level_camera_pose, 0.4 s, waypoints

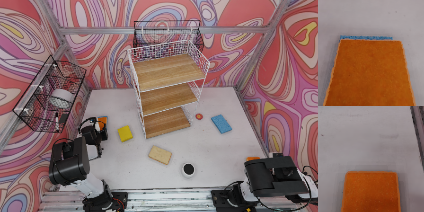R 515 787 241, -1 63 78, 100 0 1, 91. L -358 818 471, -15 51 85, 98 -1 18, 56. Camera 857, 0 78 62, 100 0 0
R629697310499563578600500501091 L411705368485551585598499518056

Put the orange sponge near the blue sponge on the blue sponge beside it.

L409703372487544589599500515045
